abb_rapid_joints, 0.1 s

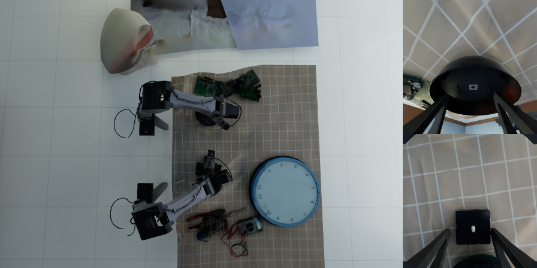R joints 23 111 67 -33 -20 -58, 326 -23 17, 4 41 -91, 99 -13 -2, 74. L joints -3 111 79 -63 -6 39, 329 238 49, -10 12 -99, -67 -75 -2, 81. Camera 291 49 1027, 0 8 -100, 100 0 0
T_ROB_R: MoveAbsJ [22.7,110.9,66.9,-33.4,-20.3,-57.7], vmax, fine, tool0;
T_ROB_R: g_MoveTo 74.2;
T_ROB_L: MoveAbsJ [-2.6,111.2,79.0,-63.4,-5.8,38.7], vmax, fine, tool0;
T_ROB_L: g_MoveTo 81.5;

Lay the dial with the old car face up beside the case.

T_ROB_R: g_MoveTo 73.6;
T_ROB_L: MoveAbsJ [-2.3,113.6,77.8,-62.6,-5.2,39.0], vmax, fine, tool0;
T_ROB_L: g_MoveTo 81.8;
